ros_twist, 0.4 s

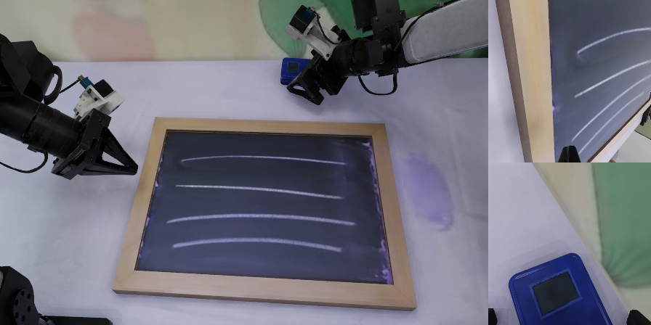R 497 -64 24, 48 58 -65, 84 -51 16, 95. L 238 214 65, -1 -71 -71, -4 -71 71, 0. Camera -72 14 534, 57 5 -82, 4 -100 -3

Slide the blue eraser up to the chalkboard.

right_twist: {linear: {x: 0.000, y: 0.001, z: -0.001}, angular: {x: 0.00, y: -0.01, z: 0.00}}
right_gripper: {position: 0.095}
left_twist: {linear: {x: 0.000, y: 0.000, z: 0.000}, angular: {x: 0.00, y: 0.00, z: 0.00}}
left_gripper: {position: 0.000}
